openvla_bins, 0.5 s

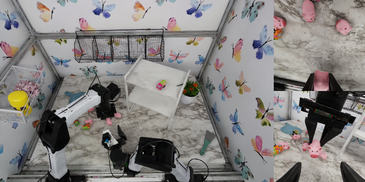R -132 214 819, -27 -73 62, 92 -39 -6, 68. L -167 157 865, -1 63 77, 95 -24 21, 22. Camera 893, 0 -63 -77

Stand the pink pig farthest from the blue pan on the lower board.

128 128 128 128 128 128 199 128 128 128 128 128 128 54
